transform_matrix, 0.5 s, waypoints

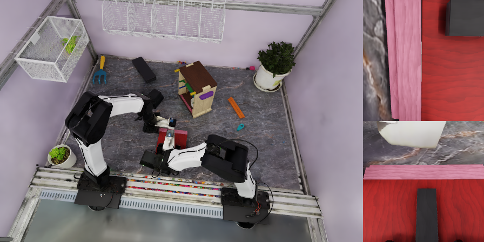R 201 35 25, 79 0 -61, -2 -100 -2, 46. L 272 112 15, -5 -24 -97, -100 3 4, 0. Camera -160 -30 888, 50 3 -87, 10 -100 2
right matrix: 0.613 -0.017 0.790 0.201 -0.023 -1.000 -0.004 0.035 0.790 -0.016 -0.613 0.025; gripper: 0.046
left matrix: -0.015 -0.999 -0.046 0.272 -0.972 0.026 -0.235 0.112 0.236 0.041 -0.971 0.015; gripper: 0.000

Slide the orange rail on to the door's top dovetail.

right matrix: 0.640 -0.030 0.767 0.178 0.015 -0.999 -0.051 0.022 0.768 0.044 -0.639 0.038; gripper: 0.047
left matrix: -0.011 -0.999 -0.046 0.273 -0.973 0.022 -0.232 0.114 0.233 0.042 -0.972 0.015
